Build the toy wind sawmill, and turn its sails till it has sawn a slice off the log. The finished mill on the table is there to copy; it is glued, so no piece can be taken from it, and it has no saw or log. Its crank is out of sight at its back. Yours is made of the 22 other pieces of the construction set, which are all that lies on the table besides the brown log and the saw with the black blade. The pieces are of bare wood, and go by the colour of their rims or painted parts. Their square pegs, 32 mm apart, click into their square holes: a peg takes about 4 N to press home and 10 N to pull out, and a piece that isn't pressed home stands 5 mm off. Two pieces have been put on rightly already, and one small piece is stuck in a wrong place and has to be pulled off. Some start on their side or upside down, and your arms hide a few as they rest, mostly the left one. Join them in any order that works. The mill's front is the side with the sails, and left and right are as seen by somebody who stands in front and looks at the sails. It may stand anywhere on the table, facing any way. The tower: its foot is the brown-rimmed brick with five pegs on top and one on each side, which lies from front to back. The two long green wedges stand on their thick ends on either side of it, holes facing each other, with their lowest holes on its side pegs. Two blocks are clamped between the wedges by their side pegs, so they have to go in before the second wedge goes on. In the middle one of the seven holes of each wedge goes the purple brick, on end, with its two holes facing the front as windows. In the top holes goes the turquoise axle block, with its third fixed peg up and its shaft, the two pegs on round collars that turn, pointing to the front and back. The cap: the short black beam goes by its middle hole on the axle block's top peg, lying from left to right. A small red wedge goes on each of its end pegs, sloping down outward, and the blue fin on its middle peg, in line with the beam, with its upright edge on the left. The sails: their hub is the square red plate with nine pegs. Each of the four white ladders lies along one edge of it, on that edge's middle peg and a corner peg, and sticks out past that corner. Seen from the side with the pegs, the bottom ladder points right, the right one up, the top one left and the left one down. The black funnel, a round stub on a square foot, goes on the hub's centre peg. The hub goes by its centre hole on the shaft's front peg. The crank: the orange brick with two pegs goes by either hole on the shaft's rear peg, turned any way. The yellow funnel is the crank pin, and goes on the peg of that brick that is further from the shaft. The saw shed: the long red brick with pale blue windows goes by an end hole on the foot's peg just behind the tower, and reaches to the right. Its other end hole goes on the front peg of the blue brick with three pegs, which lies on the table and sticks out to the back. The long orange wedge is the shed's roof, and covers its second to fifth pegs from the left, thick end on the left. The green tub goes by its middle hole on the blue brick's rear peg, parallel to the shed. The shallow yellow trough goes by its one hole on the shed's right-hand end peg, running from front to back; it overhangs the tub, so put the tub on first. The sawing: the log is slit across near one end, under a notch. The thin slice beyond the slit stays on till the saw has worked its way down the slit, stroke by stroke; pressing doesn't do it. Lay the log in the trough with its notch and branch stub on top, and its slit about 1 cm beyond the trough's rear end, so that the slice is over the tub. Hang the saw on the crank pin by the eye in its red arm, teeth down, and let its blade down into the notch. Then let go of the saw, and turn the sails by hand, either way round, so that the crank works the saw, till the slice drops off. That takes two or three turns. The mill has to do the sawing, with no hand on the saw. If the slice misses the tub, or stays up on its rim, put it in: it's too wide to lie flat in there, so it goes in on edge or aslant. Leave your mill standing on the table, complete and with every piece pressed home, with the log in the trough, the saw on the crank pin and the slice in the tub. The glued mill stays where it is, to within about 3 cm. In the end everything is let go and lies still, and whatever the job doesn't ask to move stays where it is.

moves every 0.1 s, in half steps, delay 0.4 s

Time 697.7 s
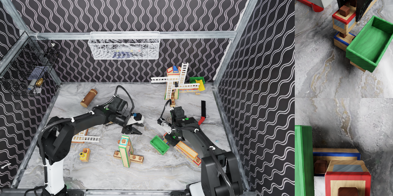C552 R527710343482596520570498572032 L490702354583554484483497401045

R500504500
hold
hold
hold
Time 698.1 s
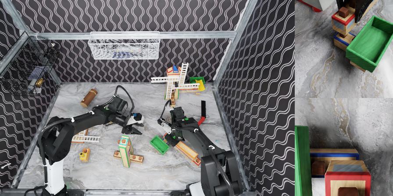C552 R528711343483596520570498571032 L490702354583554484483497401045

hold
R501502498
R502502501
R504504499
R504504501
R504506501
R504506501
R504506501
R502506501
